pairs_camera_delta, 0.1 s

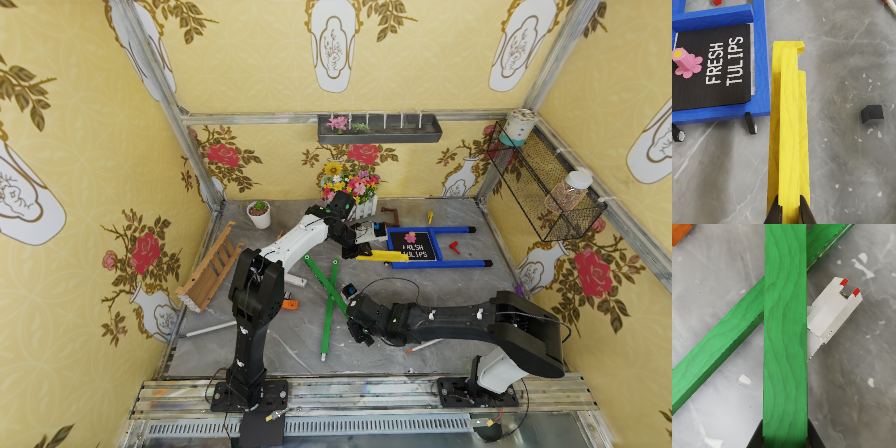R 54 291 844, -38 22 90, 80 -40 44, 20. L 102 87 870, 68 46 57, -4 80 -60, 10. Camera 889, -1 -65 -76

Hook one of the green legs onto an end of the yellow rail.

R: position x=-2 y=-3 z=-1 rotation rx=+0.3 ry=-0.2 rz=+0.7 grip=-20 | L: position x=+0 y=+0 z=+0 rotation rx=+0.0 ry=+0.1 rz=+0.0 grip=-10
